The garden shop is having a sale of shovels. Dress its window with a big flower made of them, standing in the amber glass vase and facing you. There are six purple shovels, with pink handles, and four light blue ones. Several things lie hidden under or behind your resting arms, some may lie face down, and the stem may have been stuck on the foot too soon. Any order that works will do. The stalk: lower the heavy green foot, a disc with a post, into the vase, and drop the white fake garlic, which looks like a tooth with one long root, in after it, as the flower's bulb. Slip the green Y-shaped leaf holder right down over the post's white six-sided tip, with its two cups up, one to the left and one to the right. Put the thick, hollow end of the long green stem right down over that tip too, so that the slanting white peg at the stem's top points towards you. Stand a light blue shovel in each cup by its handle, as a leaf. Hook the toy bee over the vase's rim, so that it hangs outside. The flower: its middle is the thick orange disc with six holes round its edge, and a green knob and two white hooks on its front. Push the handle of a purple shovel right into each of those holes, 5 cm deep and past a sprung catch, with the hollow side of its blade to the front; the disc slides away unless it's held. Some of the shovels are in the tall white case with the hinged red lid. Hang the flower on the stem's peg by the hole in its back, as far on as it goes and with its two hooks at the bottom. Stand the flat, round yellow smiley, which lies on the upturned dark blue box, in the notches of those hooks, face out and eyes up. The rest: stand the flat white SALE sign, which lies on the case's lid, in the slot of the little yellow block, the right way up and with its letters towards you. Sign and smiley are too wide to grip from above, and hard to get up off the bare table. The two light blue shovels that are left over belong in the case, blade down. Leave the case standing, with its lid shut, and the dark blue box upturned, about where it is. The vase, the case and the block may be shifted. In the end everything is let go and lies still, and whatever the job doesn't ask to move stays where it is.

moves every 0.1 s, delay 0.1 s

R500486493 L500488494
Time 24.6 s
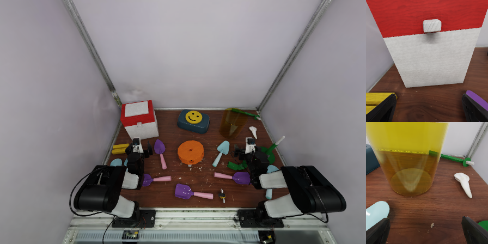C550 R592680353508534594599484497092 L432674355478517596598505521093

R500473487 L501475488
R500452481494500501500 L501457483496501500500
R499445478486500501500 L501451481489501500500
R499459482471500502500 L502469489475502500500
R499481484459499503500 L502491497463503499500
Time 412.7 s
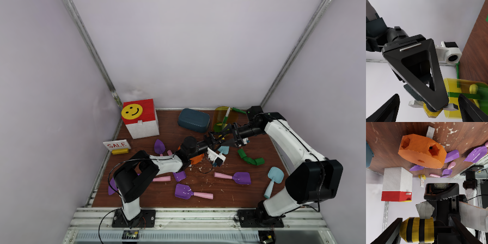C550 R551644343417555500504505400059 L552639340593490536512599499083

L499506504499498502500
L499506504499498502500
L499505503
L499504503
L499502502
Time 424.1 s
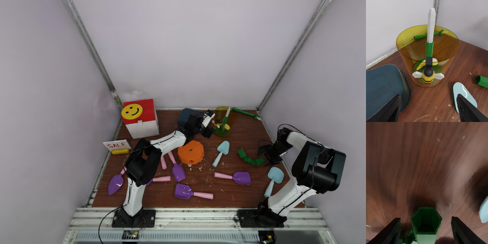C550 R622693337480598494532500405064 L542659378571542557565494424079

R497507498 L489480491
R499503500 L490477492
L491475492
L492474492503500498500
L492475493503501498500
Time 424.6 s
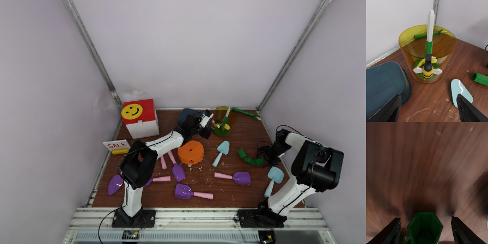C550 R622696336479597493531500405064 L539657376571543556565493424079

L492476493
L493479495
L495481495
L496483496
L497483496
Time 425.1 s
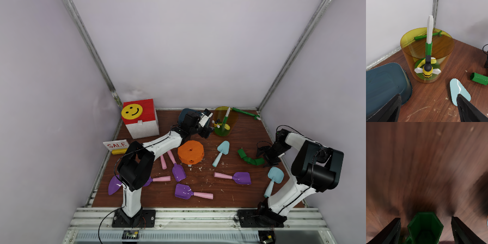C550 R622696336479597493531500405064 L538654375571542556564494424079

L497483496
L497483496
L497484497
L498489498
L499496500
L500503500
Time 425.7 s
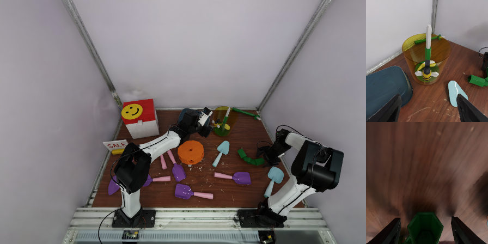C550 R622696336479597493531500405064 L537650374572539557564494423079

L500504501
L500504500
L500503501
L500503501
L500502501
L501502500
L501502500
L501502500
L501502500
L501502500
L501502500
L501502500
L501502500
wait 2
R500499500500500500460
R500499500500500500460
R500500500500500500460
